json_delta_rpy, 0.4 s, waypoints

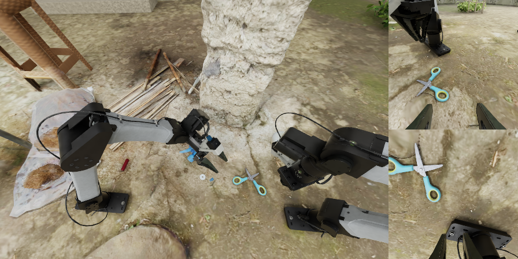R 103 -277 120, -3 -4 -100, 37 -93 2, 21. L 145 -54 118, -60 -75 -29, -79 62 2, 55. Camera -24 8 622, 53 7 -84, 8 -100 -4

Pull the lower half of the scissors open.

{"right": {"position": {"x": 6.0, "y": 0.5, "z": 14.0}, "rotation": {"roll": 1.8, "pitch": -1.4, "yaw": 0.4}, "grip": 0.24}, "left": {"position": {"x": -0.1, "y": -0.2, "z": 0.0}, "rotation": {"roll": -0.1, "pitch": -0.5, "yaw": 0.0}, "grip": 0.61}}
